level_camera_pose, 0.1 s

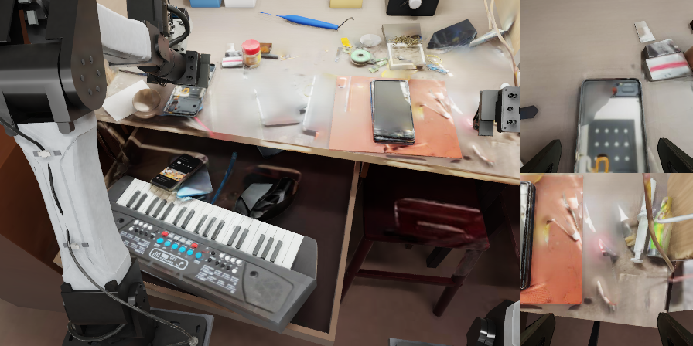R 371 470 413, 7 86 51, 99 0 -14, 91. L -198 518 649, 12 75 65, 98 1 -19, 87. Camera 560, -6 81 58, 100 8 0
R593617353507586551599500486091 L451629412512575565598501481087

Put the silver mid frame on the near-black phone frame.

R593617353507586551599500486092 L451635410512578561598500481086
